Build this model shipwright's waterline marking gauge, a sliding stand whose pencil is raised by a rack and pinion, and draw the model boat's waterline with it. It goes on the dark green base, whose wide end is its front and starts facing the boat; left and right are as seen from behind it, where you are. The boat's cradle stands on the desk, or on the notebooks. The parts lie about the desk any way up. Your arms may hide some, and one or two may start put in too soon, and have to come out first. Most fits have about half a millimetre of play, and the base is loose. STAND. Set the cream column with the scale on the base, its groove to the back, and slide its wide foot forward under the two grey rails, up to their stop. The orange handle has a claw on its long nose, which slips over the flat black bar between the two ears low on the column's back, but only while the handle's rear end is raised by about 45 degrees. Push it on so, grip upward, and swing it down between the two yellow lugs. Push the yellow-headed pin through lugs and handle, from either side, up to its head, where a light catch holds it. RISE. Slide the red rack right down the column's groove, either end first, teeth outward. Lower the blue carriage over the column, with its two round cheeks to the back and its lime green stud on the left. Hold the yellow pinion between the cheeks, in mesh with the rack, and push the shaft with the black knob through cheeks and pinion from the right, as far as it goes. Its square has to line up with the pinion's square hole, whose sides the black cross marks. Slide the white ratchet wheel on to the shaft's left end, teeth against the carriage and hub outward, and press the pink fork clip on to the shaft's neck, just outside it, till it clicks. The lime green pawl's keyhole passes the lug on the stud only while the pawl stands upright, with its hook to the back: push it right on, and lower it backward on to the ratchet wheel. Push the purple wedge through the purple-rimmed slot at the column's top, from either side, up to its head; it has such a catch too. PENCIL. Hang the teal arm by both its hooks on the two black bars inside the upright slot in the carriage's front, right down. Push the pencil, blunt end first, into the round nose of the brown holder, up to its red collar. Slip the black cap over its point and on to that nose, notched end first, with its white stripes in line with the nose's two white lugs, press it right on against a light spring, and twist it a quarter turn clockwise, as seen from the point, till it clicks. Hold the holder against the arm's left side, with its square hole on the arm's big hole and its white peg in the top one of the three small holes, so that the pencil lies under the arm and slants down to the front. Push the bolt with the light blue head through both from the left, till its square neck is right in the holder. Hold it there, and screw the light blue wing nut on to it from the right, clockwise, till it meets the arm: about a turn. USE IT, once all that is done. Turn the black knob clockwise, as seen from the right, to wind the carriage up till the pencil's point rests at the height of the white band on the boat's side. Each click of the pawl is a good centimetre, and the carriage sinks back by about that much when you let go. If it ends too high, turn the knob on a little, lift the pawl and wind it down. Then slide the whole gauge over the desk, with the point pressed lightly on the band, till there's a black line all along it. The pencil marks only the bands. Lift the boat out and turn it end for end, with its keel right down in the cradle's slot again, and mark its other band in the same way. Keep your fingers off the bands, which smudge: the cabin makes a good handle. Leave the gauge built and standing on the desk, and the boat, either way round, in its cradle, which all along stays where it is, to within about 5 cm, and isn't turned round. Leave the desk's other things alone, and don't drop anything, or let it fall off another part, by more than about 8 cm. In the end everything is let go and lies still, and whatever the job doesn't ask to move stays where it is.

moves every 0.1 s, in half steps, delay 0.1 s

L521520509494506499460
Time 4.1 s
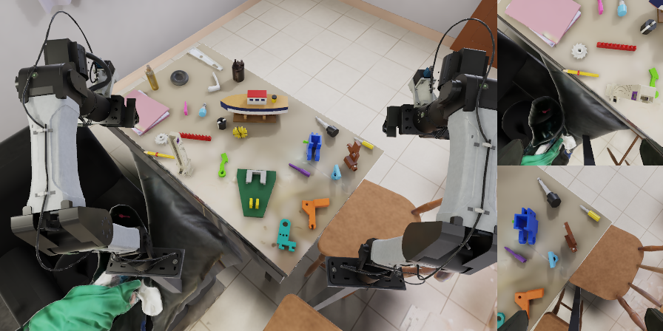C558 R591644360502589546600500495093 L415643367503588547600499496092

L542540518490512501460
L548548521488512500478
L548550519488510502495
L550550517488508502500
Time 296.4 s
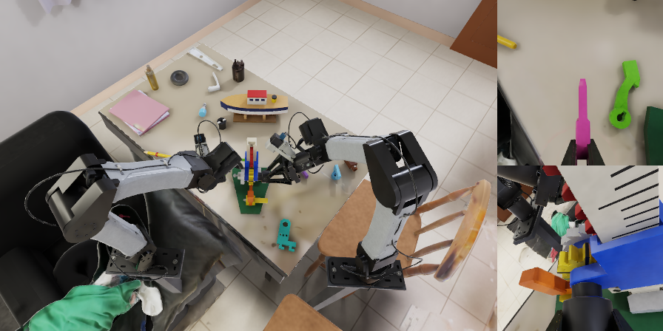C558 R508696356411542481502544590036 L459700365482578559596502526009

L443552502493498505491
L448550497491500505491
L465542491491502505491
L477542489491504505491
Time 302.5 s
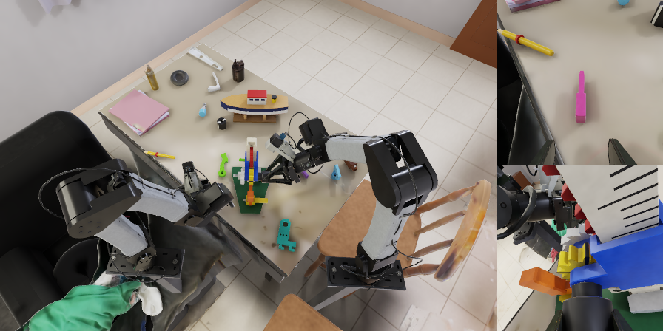C558 R508696356411542481502544590036 L451710360473550583595501530043

hold
hold
hold
hold
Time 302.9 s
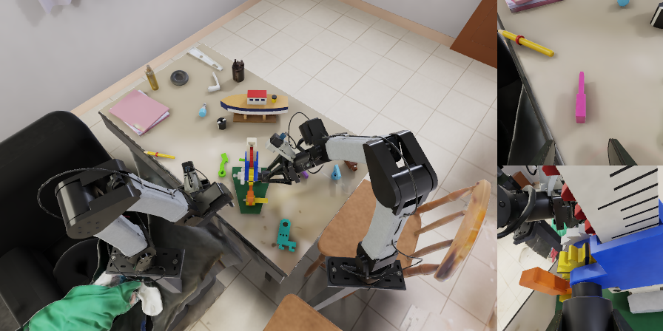C558 R508696356411542481502544590036 L451709360473550583595501530043

L494510515
L486516526500502500500
L485518524497504506500
L482528516490506513500
L490528517490508511500
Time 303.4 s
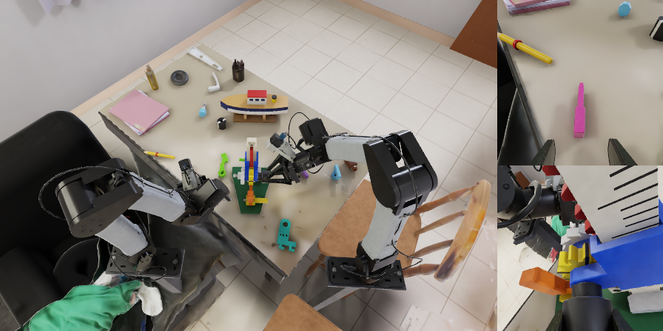C558 R508696356411542481502544590036 L450710364474547584595495531043

L491528519491506509500
L492526511490506511500
L495524509491506509500
L496522512493506507500
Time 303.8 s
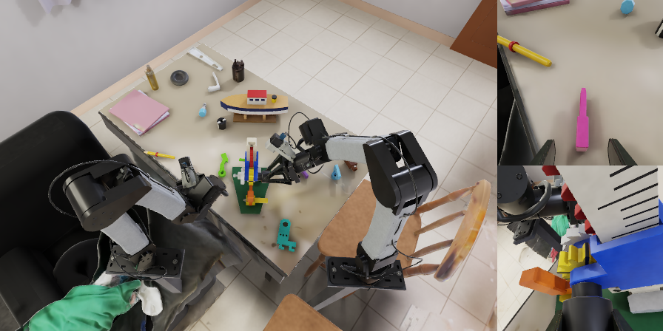C558 R508696356411542481502544590036 L449712366474547584595497531043

L494522513493504505500
L492524513491504507500
L495522509491504507500
L497518506493506505500
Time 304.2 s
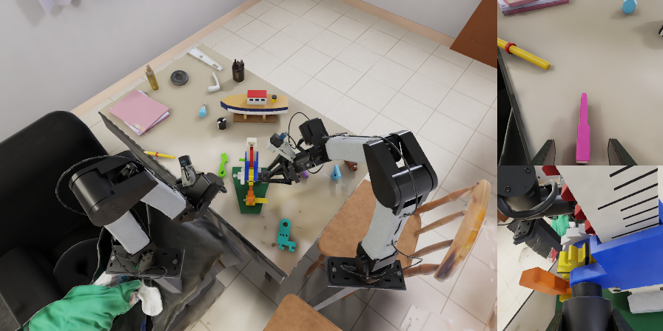C558 R508696356411542481502544590036 L448713368474548584595498531043

L501514504494506503500
L500514502494504503500
L500514500494504503500
L500514500494504503500
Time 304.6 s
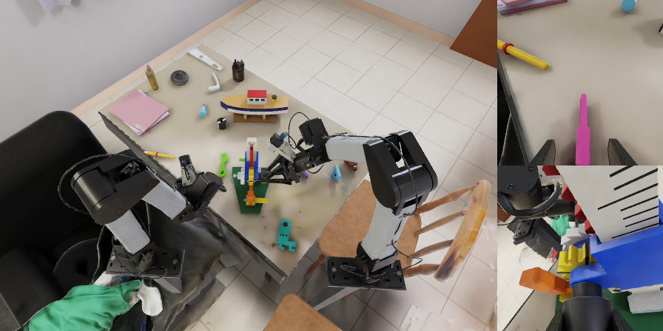C558 R508696356411542481502544590036 L448714369475548584595499530043

L500510500495502503500
L500506500
hold
hold
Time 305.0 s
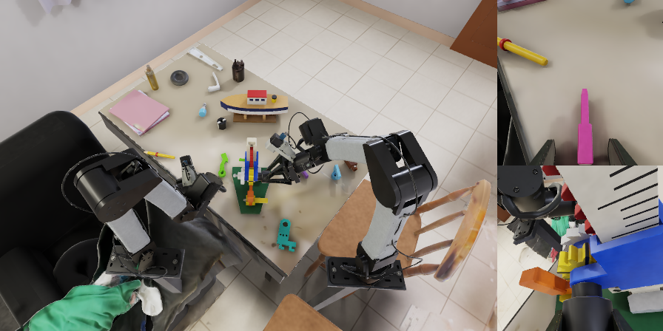C558 R508696356411542481502544590036 L448715368475550583596501529043

L502500502500500500460
L502498502500500498460
L502498502500500498481
L502498502500500498492
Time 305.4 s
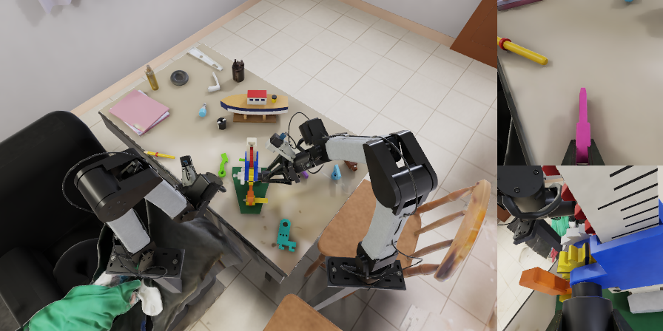C558 R508696356411542481502544590036 L447715368475550583596501529009

L502498502502500498492
L502498502502500498492
hold
hold
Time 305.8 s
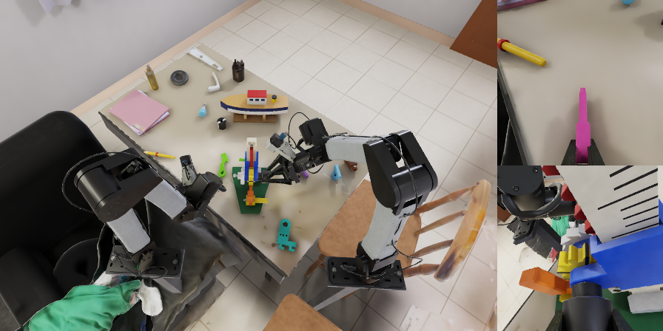C558 R508696356411542481502544590036 L448715369475549583596500529009

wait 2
L506472501500502500492
L512444502
L544418506499508492491
L579404515500512482491
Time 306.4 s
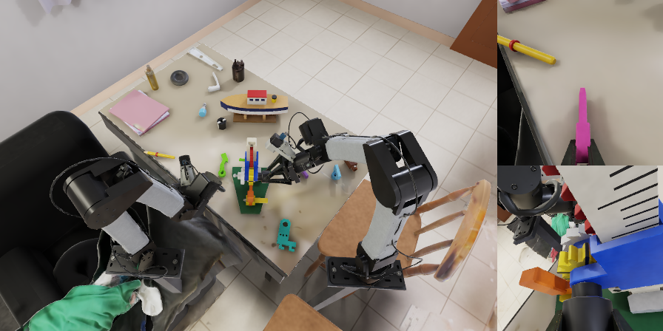C558 R508696356411542481502544590036 L446711367473553580596508528009

L608402507495518477491
L620406494489520474491
L622402479486520472491
L618396466484518472491
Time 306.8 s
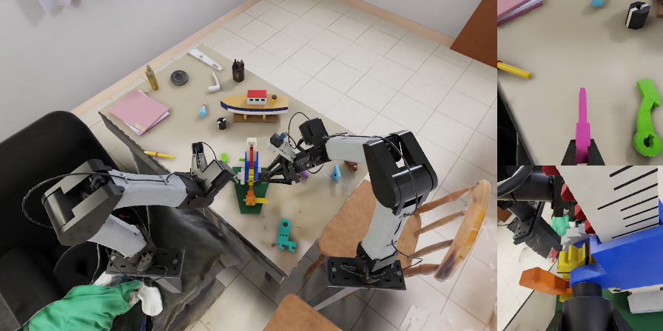C558 R508696356411542481502544590036 L461699365482562577598509515009

L601410453484514472491
L590426448484512472491
L572444449483508475491
L566460443481508477491
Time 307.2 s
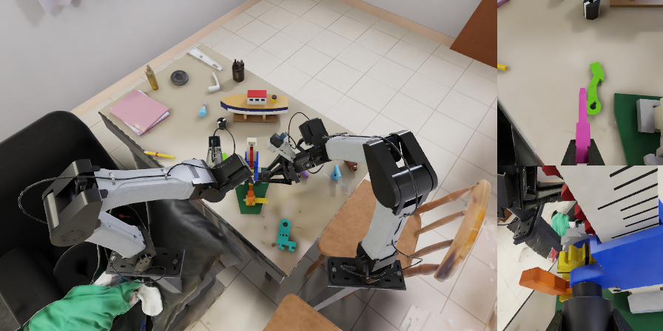C558 R508696356411542481502544590036 L473689357492571570600506505009

L563472436478508481491
L560484434478508485491
L549490450484504486491
L540492457486502488491
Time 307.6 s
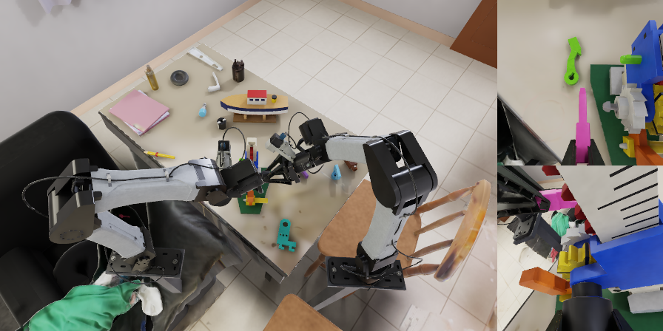C558 R508696356411542481502544590036 L481687348498579561600503499009

L534492460487500492491
L533492462487500492491
L531492468489500492491
L526490475491500491491
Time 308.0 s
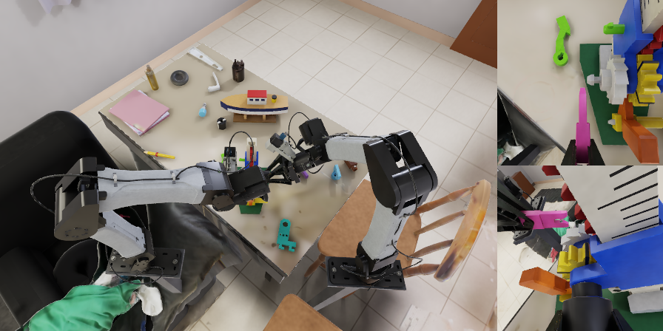C558 R508696356411542481502544590036 L483688342499583555600504497009

L522490489495500491491
L518492499497498494491
L517494506497498494491
L517496510497498494491
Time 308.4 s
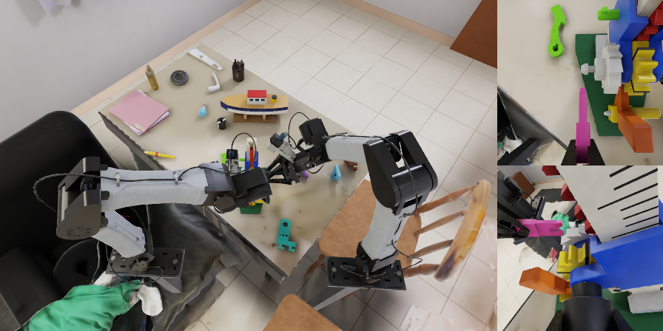C558 R508696356411542481502544590036 L485690341499585553600504496009

L516494514499500494491
L515492510
L513490506
L512488504
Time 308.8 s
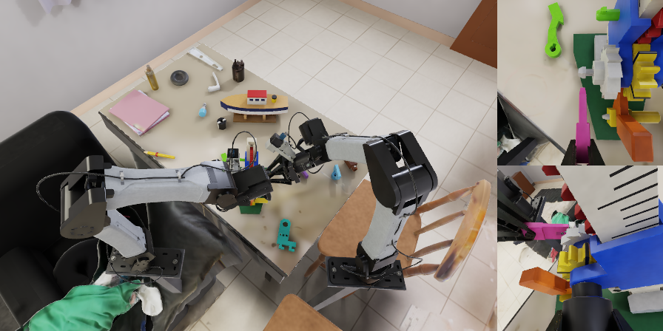C558 R508696356411542481502544590036 L485691342499585552600503497009

L512486504
L512486504
L512486504
L512488504
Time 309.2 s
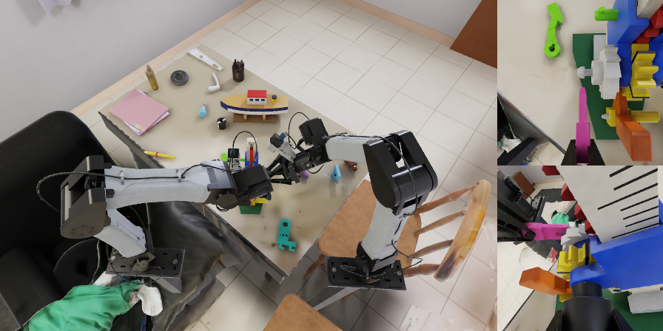C558 R508696356411542481502544590036 L486690342500585552600502496009

L508492503
L504496501
hold
hold
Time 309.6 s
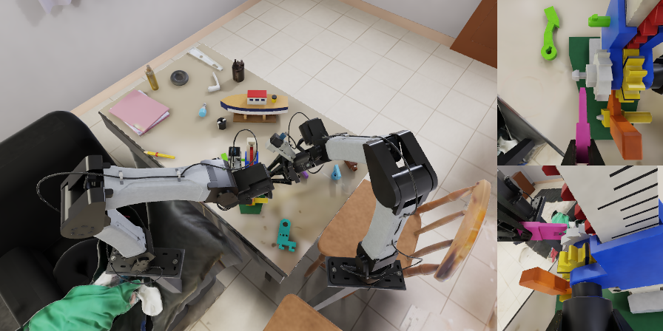C558 R508696356411542481502544590036 L487689343501585552600501496009

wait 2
L499502504
L501504508
L500506512502498502491
L498508512
L498506512
L498504514
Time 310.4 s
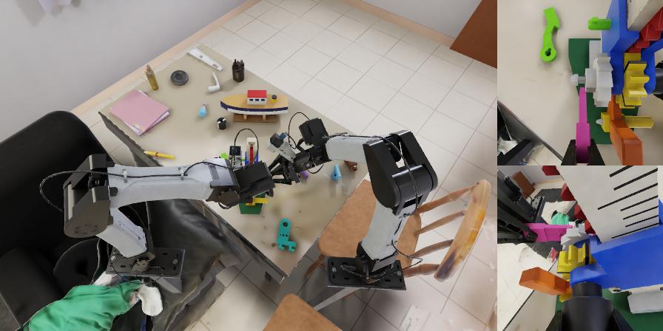C558 R508696356411542481502544590036 L487690344501585552600501497009

L498504514
L496506512
L496508512
L497508510
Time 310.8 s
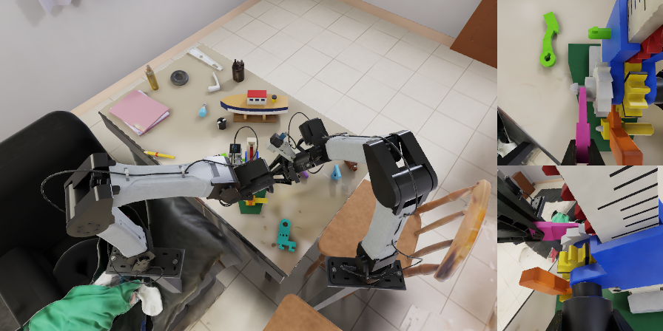C558 R508696356411542481502544590036 L487690346501585553600501498009

L497510510
L497510510
L497510506
L497506504
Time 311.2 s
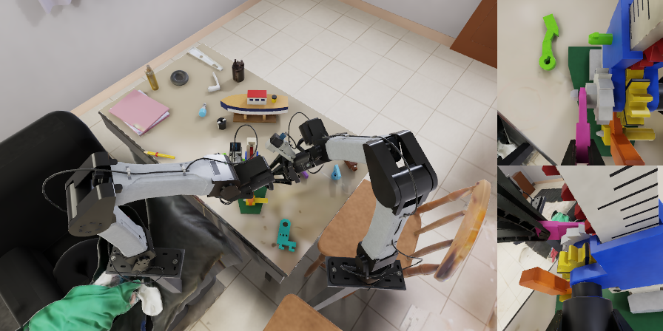C558 R508696356411542481502544590036 L487691348500585552600501498009

L497506504
L497506504
L497506504
L498504502
L498504502
L498504502
L498504502
L498504502
hold
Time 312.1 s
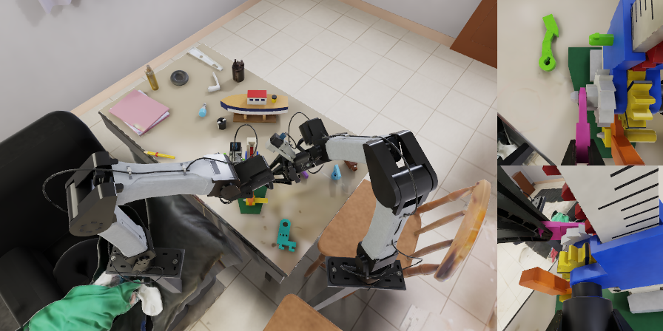C558 R508696356411542481502544590036 L487692348500585553600501497009

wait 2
R501500496 L497500506
R499500494498498500490 L498500512500498502491
R499502494 L498500512
R499502492 L498498518502496500491
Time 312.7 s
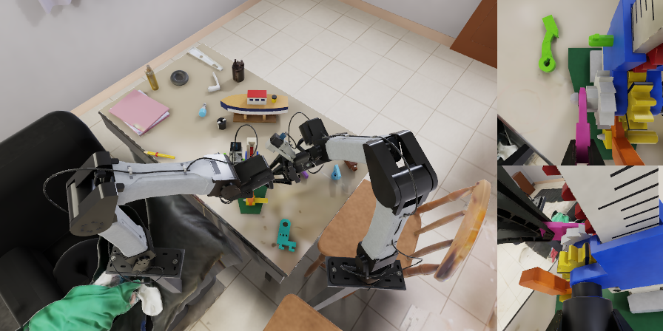C558 R508696356411542481502544590036 L487692349500585553600502497009

R499500490496498501490 L498492518504496501491
R500500486494496501490 L497490520506494499491
R498500484494496501490 L497488520508494499491
R498500486 L495488520508494499491
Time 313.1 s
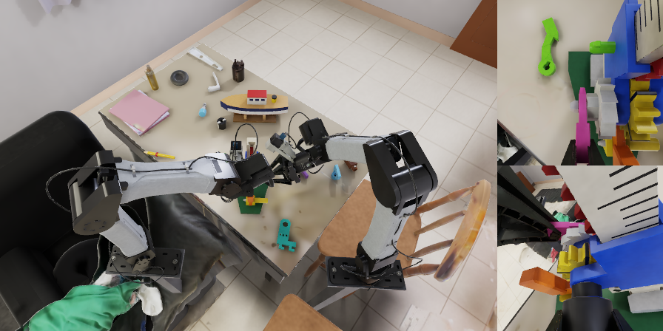C558 R508696356411542481502545589036 L487693350500585553600502498009

R498500486 L495488520508494499491
R498500486 L495488520508494499491
R498500486 L495488520508494499491
R498500486 L495488520508494501491
R496500485 L495488520508494501491
R498500486 L496488518508494499491
R498500488 L496488518508494499491
R498500488 L495488520508494501491
R496500487 L495488520508494501491
R496500487 L495488520508494501491
R498500488 L495488520508494501491
R498500488 L495488520508494501491
R498500488 L495488520508494501491
R496500487 L495488520508494501491
R496500487 L495488520508494501491
R498500488 L495488520508494501491
R498500488 L495488520508494501491
R497500490 L495488520508494501491
R499500494500498502490 L497494510504496501514
R500500500500500500490 L500500500500500500500
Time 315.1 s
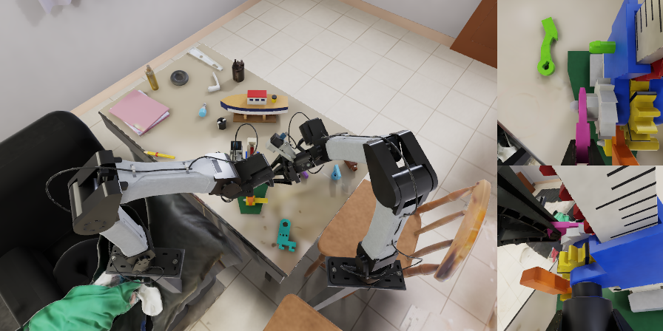C558 R508696355411542481502545589036 L487693350500585553600501498011

L500500500500500500496
L503502490496502499488
L500504488494502501509
L500504488494502501513
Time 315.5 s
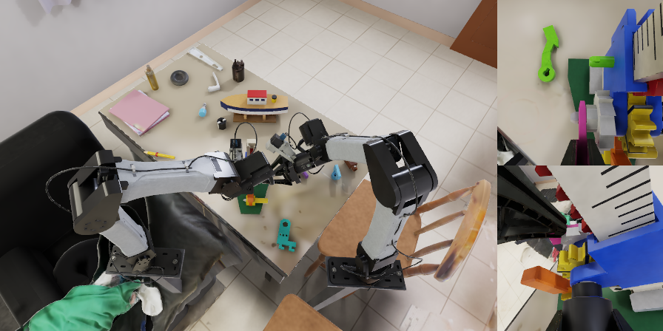C558 R508696355411542480502546589036 L487692352500583555600501499016

L500504488494502501507
L504504486494502499500
L504504486494502499500
L503504490494502499500
L503504490
L503502490
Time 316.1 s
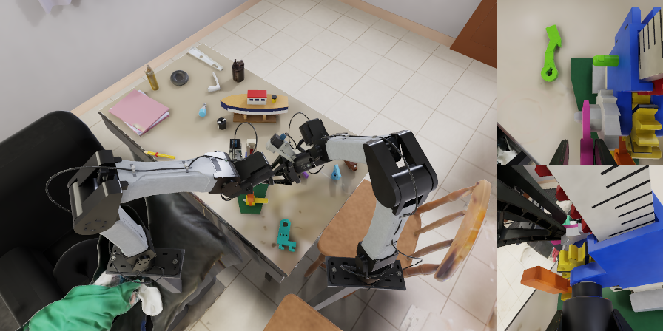C558 R508696355411542480502546589036 L487692351499584555600502499022

L503482480
L502462468496502499500
L492444485494498499500
L483434510494494499500
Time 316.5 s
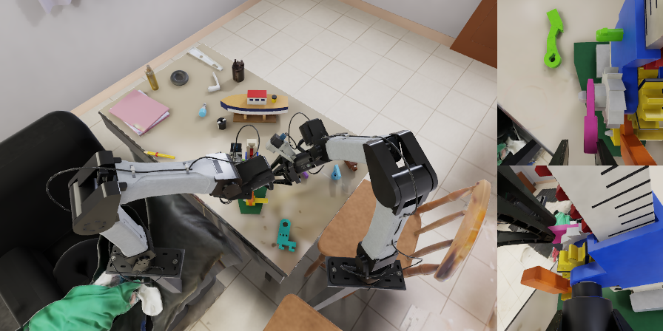C558 R508696355411542480502546589036 L485691346496587549600508495022

L461440535488492500523
L444450553481492503523
L449462547483498504511
L450466542482502501500
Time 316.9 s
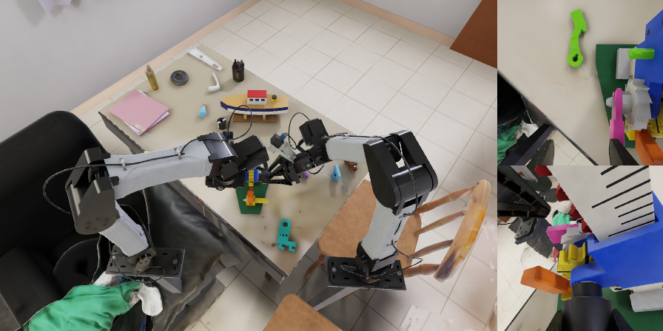C558 R508696355411542480502546589036 L477685352489592538599511502045

L442468536475504503500
L442468536478504501500
L448474539472506498500
L450482540464508497500
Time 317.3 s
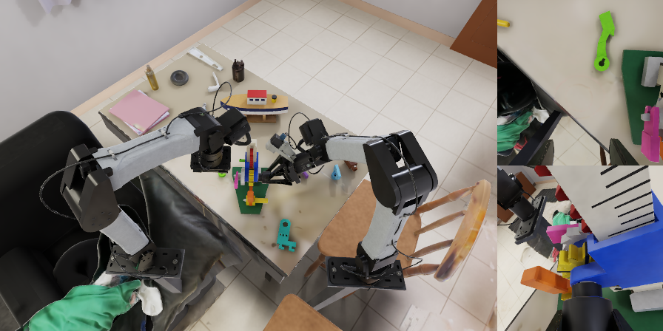C558 R508696355411542480502546589036 L467681357488597523599512502045

L479506550461510493500
L513526554459512488500
L536546549459514488500
L540556546463510489500
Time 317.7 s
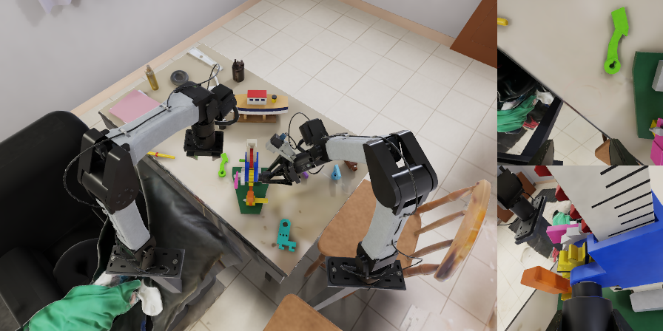C558 R508696355411542480502546589036 L466685366491600500600509498045

L535548537471508490500
L528544532475506489500
L522540527479504489500
L517540527483502492500
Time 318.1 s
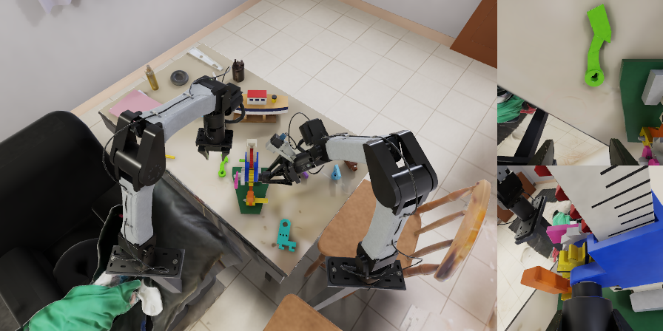C558 R508696355411542480502546589036 L472694371495599484600504494045

L511534520487500494500
L506528513491500495500
L501522510
L499518510
